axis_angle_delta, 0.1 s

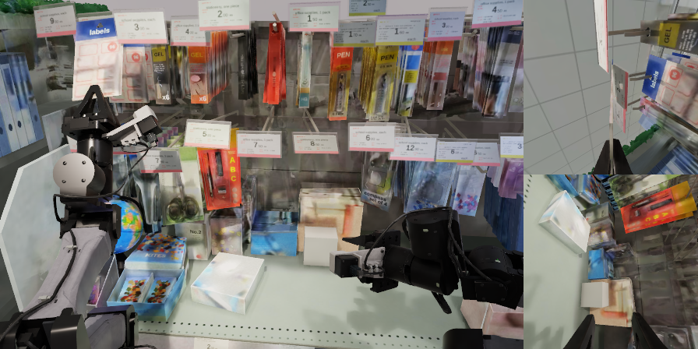R 142 -113 238, 69 68 -26, 35 0 94, 36. L 158 353 524, 56 13 82, 83 0 -56, 2. Camera -484 -8 642, 92 9 -38, 10 -99 0

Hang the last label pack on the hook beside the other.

right position: 0.0 0.0 0.0; gripper: 3.6
left position: 1.5 0.1 -0.3; rotation: 0.25 0.55 -0.80 1.8; gripper: 0.0
